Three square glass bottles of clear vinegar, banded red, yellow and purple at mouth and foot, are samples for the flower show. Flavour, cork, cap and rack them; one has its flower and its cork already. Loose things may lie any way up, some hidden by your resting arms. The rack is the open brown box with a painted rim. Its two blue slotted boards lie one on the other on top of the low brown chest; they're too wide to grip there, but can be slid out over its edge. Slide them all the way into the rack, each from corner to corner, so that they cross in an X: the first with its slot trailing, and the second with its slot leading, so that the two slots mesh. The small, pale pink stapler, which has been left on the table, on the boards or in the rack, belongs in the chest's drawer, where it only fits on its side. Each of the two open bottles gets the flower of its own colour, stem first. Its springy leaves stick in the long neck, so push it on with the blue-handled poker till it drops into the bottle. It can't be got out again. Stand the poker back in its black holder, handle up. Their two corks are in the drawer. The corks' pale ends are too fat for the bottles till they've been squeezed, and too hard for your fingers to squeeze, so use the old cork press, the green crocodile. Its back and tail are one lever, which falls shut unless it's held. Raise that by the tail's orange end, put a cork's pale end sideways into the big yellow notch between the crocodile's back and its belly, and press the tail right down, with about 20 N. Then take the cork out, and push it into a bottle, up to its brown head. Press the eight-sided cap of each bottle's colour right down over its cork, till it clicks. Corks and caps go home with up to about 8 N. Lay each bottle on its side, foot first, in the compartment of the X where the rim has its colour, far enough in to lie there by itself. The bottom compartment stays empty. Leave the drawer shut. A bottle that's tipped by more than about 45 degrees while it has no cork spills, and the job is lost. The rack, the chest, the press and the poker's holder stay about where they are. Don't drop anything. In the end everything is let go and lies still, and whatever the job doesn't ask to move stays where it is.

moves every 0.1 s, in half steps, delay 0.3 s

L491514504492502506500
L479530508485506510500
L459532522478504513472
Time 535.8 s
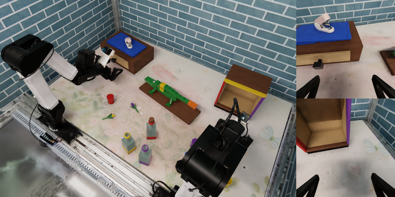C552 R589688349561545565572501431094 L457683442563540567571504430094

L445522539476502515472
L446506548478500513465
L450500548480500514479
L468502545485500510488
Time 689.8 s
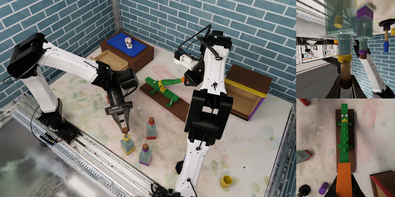C552 R538659388470591527569501572018 L477669338530537412595498532019

L495486493494502499490
L498486494494502499490
L497486495
L498488497
L500486500
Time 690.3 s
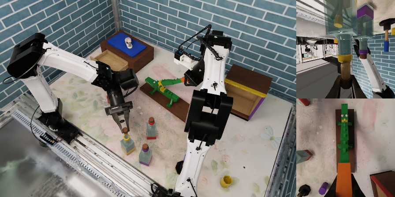C552 R538659388470591527569501572018 L477669337530537412595498531019

L502486499497502495490
L502486499497502495490
L503488500497500495490
L503488500
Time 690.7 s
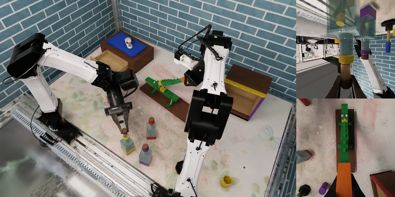C552 R538659388470591527569501572018 L476669337529536411595500531019

L504490502
L504494502
L506498501
L503500500
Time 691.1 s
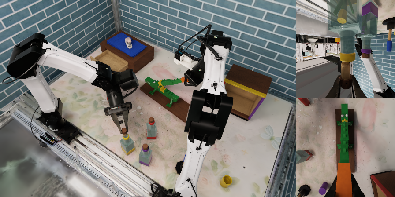C552 R538659388470591527569501572018 L476668337529535411595499530019

hold
hold
hold
hold
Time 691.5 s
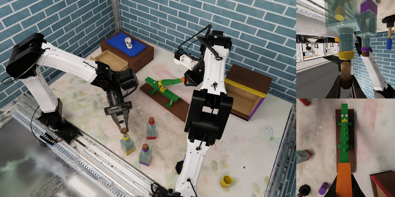C552 R538659388470591527569501572018 L476667337529534411595498530019

L500508500
L500514500
L500514500
L499514498
L497514500
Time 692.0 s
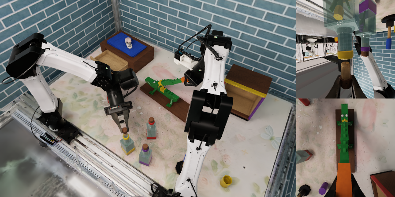C552 R538659388470591527569501572018 L476667337530534411595497530019

L497514500
L496514501
L496514501
L497512500
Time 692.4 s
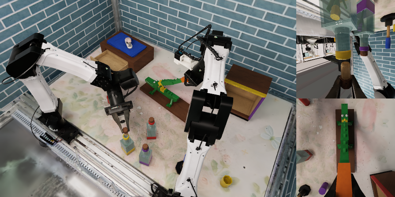C552 R538659388470591527569501572018 L477667337530534411595496531019

L497510500
L499510498
L500508500
L501506502
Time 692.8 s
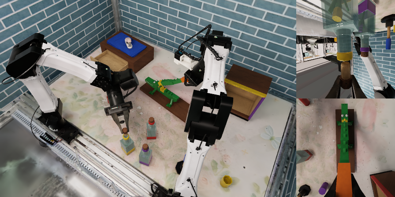C552 R538659388470591527569501572018 L476668337530534411595497531019

hold
hold
hold
hold
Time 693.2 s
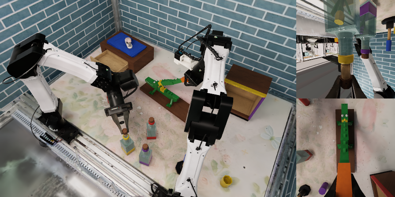C552 R538659388470591527569501572018 L476669337529534411595498531019

L503502500
L504504499
L503508498
L502510499
L500510500
L499508498
L499506498
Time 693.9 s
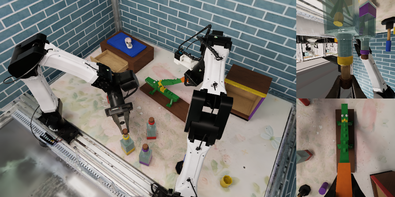C552 R538659388470591527569501572018 L477669337530534411595498531019

L500504500
hold
hold
R518516494499500491500 L501516502505498504490
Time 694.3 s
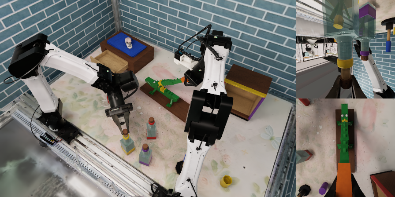C552 R538659388470591527569501572018 L477670337530534411595498531019

R535530490496500483500 L502530506511496505490
R551560478488502476500 L501542509513496508490
R564588469481502467500 L500550510515496507490
R570616467475502461500 L498564511518494512490
R570638467469500456500 L495572513519492513490
R567656470467500460500 L490572514522492517490
